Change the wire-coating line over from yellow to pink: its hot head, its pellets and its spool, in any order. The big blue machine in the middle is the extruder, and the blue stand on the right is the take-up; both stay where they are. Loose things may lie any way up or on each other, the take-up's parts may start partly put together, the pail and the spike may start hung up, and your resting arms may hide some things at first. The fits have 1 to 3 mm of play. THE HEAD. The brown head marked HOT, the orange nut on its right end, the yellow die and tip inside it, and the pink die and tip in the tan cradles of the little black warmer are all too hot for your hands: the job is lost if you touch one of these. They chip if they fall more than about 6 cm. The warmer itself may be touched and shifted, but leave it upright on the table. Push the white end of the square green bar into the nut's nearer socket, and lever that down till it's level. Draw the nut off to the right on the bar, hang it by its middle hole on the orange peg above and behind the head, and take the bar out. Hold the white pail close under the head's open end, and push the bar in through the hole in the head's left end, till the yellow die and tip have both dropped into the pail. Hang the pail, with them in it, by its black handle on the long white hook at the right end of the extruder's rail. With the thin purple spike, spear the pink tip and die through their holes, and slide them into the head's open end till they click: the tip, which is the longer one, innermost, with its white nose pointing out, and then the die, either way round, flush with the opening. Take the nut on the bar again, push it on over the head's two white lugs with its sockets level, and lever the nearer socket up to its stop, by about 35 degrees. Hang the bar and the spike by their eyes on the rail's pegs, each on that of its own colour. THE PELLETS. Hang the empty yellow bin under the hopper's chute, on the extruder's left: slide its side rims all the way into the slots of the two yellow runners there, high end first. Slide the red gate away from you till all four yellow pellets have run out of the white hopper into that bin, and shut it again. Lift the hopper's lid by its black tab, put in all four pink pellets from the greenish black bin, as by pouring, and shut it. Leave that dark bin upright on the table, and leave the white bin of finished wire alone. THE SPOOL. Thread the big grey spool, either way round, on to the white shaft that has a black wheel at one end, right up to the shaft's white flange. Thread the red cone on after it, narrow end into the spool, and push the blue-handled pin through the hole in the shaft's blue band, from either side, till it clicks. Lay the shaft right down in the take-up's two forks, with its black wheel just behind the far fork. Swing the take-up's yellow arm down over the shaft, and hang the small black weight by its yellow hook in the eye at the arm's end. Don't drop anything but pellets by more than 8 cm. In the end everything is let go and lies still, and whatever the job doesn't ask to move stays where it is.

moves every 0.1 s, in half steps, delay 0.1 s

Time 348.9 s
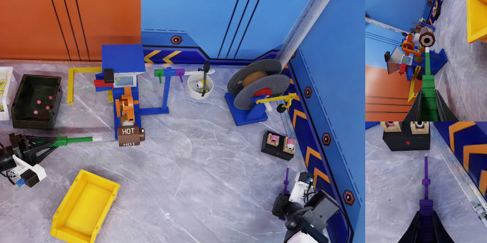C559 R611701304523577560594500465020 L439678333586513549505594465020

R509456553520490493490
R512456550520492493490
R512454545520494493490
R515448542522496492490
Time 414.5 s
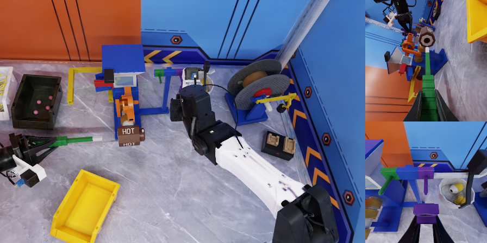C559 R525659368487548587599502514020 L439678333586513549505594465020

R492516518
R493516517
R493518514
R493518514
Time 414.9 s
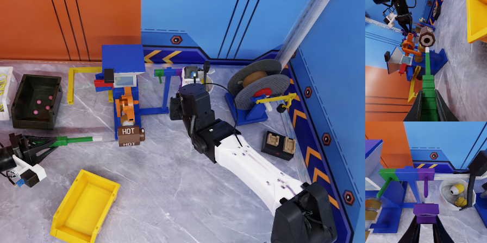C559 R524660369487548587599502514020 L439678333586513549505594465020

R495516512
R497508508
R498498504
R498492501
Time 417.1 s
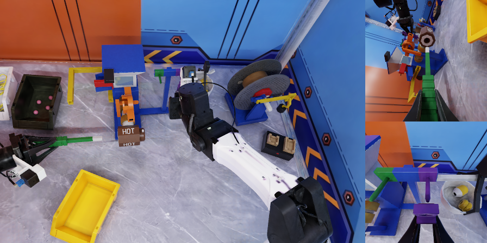C559 R524661370486548587599501516020 L439678333586513549505594465020

R502504499
R502504499
R502504499
R503506497
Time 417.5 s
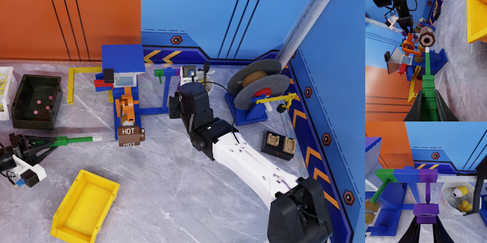C559 R524661370486548587599501516020 L439678333586513549505594465020

R503506497
R502506499
R502504499
hold
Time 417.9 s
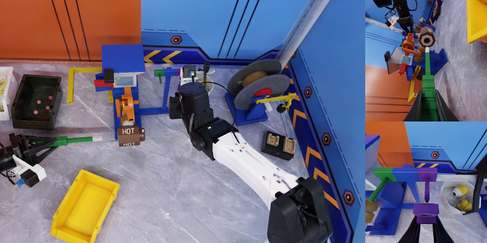C559 R524661370486549586599501516020 L439678333586513549505594465020

hold
R498502504
R498504507
R499504511
R498504513
R497502515
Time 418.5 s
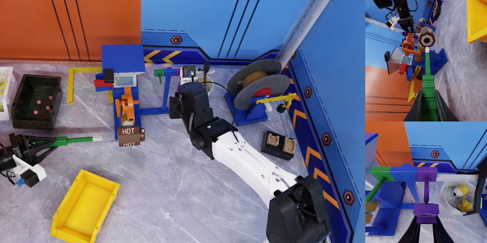C559 R524662371486549586599500515020 L439678333586513549505594465020

R495500515
R494500518
R493500519
R494500518
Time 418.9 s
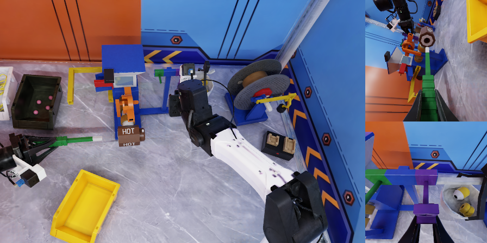C559 R524663374487550586599500515020 L439678333586513549505594465020

R494498518
R494498518
R496498517
R495502515
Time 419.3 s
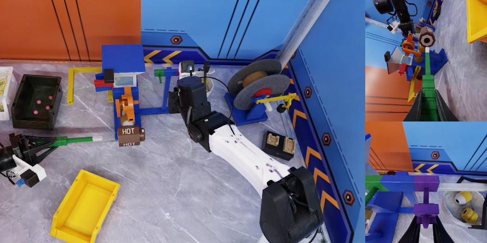C559 R523663376486549586599500515020 L439678333586513549505594465020

R495506515
R495506515
R496502511
R498502507
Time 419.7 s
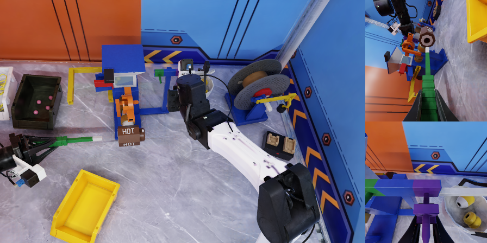C559 R523664378486550586599500515020 L439678333586513549505594465020

R498500504
R497500505
R497500505
R497500505
R498500504
hold
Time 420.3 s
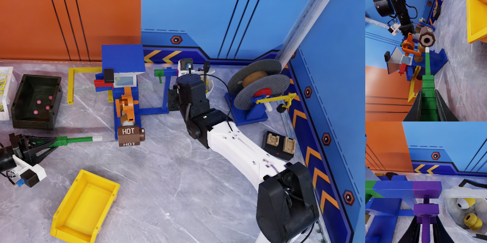C559 R523664378486549586599500516020 L439678333586513549505594465020

hold
hold
hold
hold
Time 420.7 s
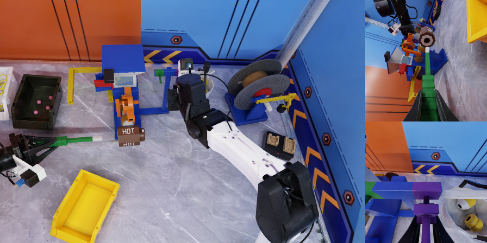C559 R523664379486549586599501516020 L439678333586513549505594465020

R499500498501500502523
R499500498501500502523
R499502498500500500517
R500506497
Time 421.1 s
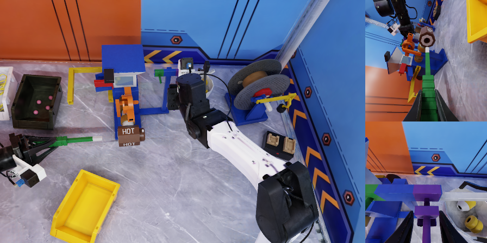C559 R523663379486548587599501516041 L439678333586513549505594465020

R502508496
R502508496
R502508496
R502508496
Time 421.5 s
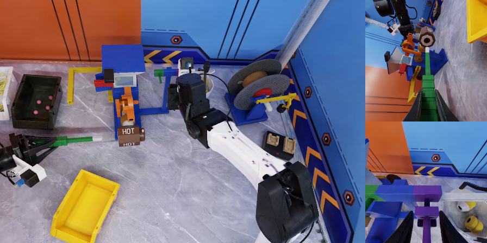C559 R523663379486548587599501516041 L439678333586513549505594465020

R502508496
R502506496
R502506496
R502506496
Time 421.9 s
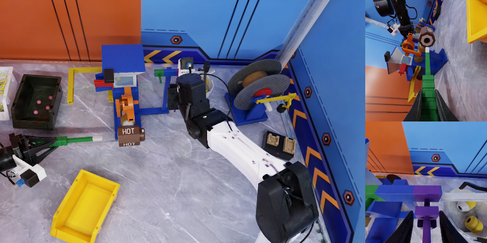C559 R523663379486548587599501516041 L439678333586513549505594465020

R500506497
R500504497
hold
hold
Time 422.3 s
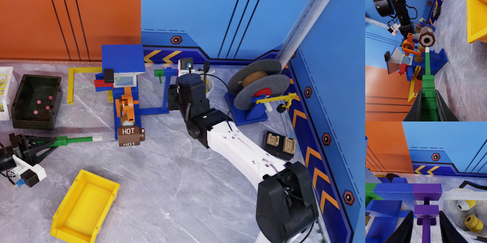C559 R523664379486549586599501516041 L439678333586513549505594465020

hold
hold
hold
hold
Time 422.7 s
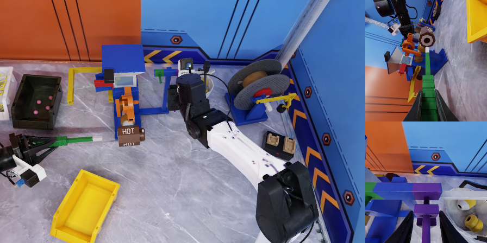C559 R523664379486549586599501516041 L439678333586513549505594465020

hold
hold
hold
hold
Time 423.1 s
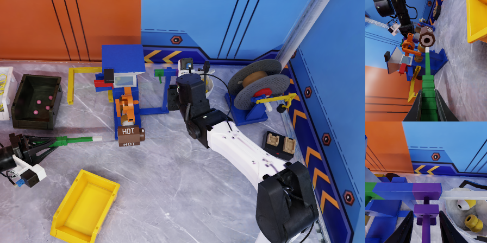C559 R523664379486549586599501516041 L439678333586513549505594465020

hold
hold
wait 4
R504494470 L512496490493492492490
R506486442496502498500 L523494478488484484490
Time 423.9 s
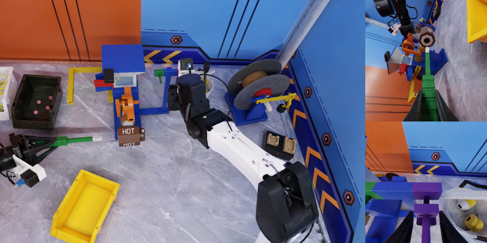C559 R523665378486550586599500516041 L439679332586513549506593464020

R508474427 L527490474486478481490
R514446422503502500500 L524464482493472480490
R530444421504504502500 L516442494497466479490
R531460441503506500500 L506442500501470483490
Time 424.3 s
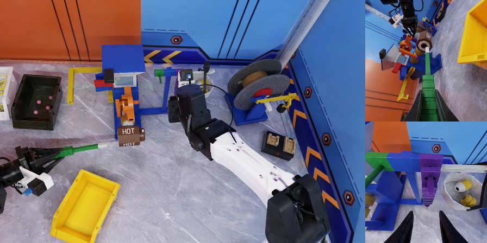C559 R526663365487552584599498516041 L445680325582510557522586454020

R550468457497506500500 L504446502500470482490
R562470468493506498500 L504450502499468480490
R569472469492504497500 L509460495497468481490
R573454477493504498500 L510458494497466479490
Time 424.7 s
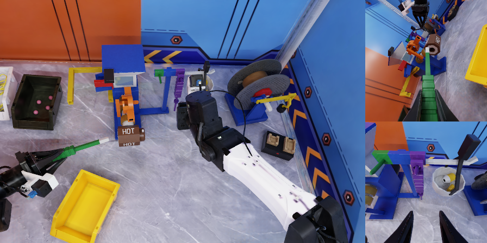C559 R533660360491554583599497513041 L447676322577506563533581452020

R567444482492502499500 L507458496497464479490
R555444487492500499500 L505460496497466479490
R557434493493500501500 L506468498492462478490
R562426492493500501500 L507474496488458476490
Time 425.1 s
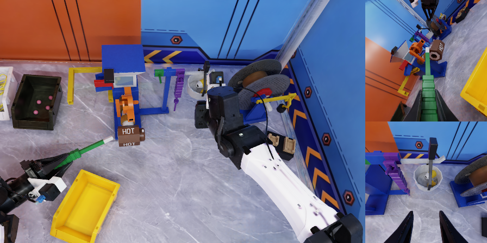C559 R544655359495559580600496509041 L452673319570503571545575452020

R555436490494498500500 L504484499487462479490
R529450488 L502490499483458478490
R505466488498494501500 L503492500481454474490
R495472491501494502500 L515490493479450473490
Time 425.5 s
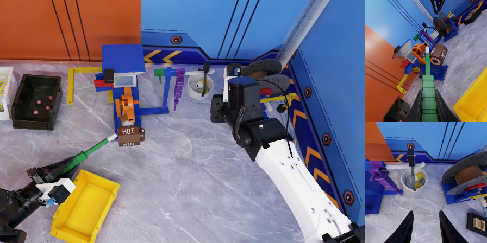C559 R552651358497563578600495507041 L458671315562504578557567452020

R495468497505494503500 L512488492481446472490
R494464500507496505500 L507480502479440470490
R494462500507496505500 L502472509480436467490
R494464500507498505500 L502478511479432470490
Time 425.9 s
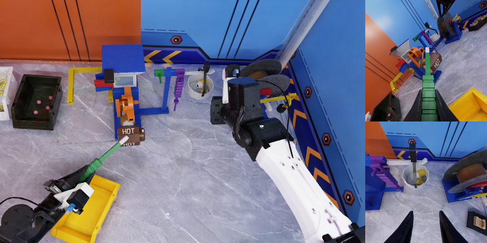C559 R551651358496563577600496509041 L469670310553508584569555452020

R497472500505498503500 L503476513482430470490
R500488500 L505472509484430469490
R500500500 L503470503485430468490
R501504502 L504462502489430462490
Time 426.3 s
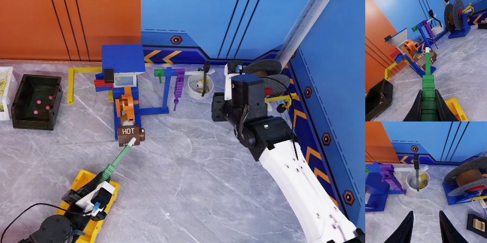C559 R551647358494561579599497510041 L477671307536517592581544461020

R501504502 L509462498490432461490
R501504502 L512470495489434462490
L513476491488436465490
L516482488487438466490
